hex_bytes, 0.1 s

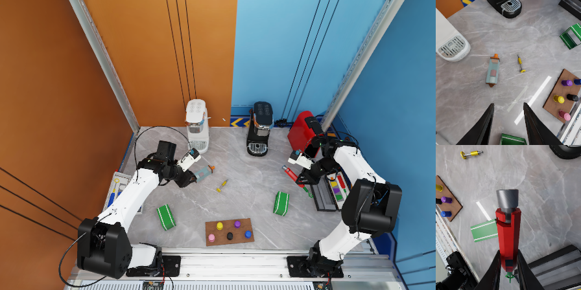R 354 750 429, -43 90 5, 58 24 78, 24. L -116 713 430, 47 81 36, 66 -5 -75, 47. Camera 877, 0 76 64, 100 0 0

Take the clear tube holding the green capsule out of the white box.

7CF82E7FA7C57C9890FE97A77A17E68257B1795805
